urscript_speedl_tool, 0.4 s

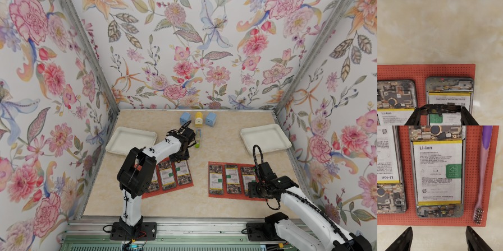R 333 855 275, 1 97 24, 100 0 -5, 57. L -52 859 457, -9 97 20, 97 4 23, 46. Camera 913, 1 78 63, 100 -1 0

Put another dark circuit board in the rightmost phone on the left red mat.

speedl(in_tool([0.000, 0.000, 0.000, 0.00, 0.00, 0.00]), a=5) # right
rq_move(99) # right
speedl(in_tool([-0.002, -0.001, 0.001, -0.01, -0.01, -0.01]), a=5) # left
rq_move(144) # left
